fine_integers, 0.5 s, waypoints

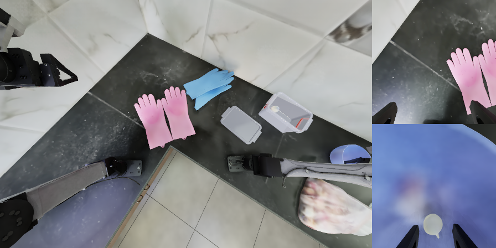R -31 -801 36, 13 -8 -99, -51 -86 0, 44. L 272 357 318, 47 0 -88, 3 -100 2, 92. Camera 55 5 566, 28 -3 -96, -4 -100 2
-3063,-80092,3621,29816,-8161,2325,4391,27182,35691,31763,30364,568,7664,9192

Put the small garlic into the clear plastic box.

-3077,-79704,2515,30014,-8163,1993,1412,27171,35685,31775,30362,552,7669,9200
